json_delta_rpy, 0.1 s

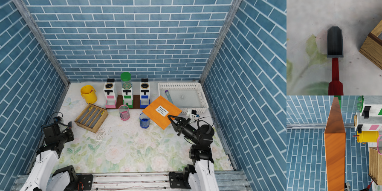R 249 -205 244, 71 71 1, 2 0 -100, 6. L 246 390 80, 66 24 -71, 33 -94 -2, 14. Camera -120 -62 867, 64 -1 -77, -1 -100 0

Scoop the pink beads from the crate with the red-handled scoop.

{"right": {"grip": 0.00}, "left": {"position": {"x": -0.1, "y": 0.0, "z": -1.3}, "grip": 0.00}}
